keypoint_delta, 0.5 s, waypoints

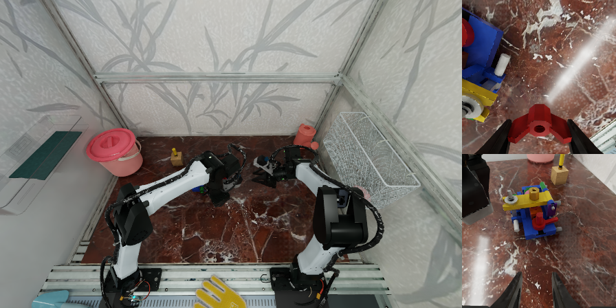R 107 665 418, -84 51 19, 22 0 98, 32. L -55 684 319, 1 100 1, 53 0 -85, 53. Camera 797, 0 77 64, 100 0 0

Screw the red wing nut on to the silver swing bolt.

R500500500 L478466509532497552487504453
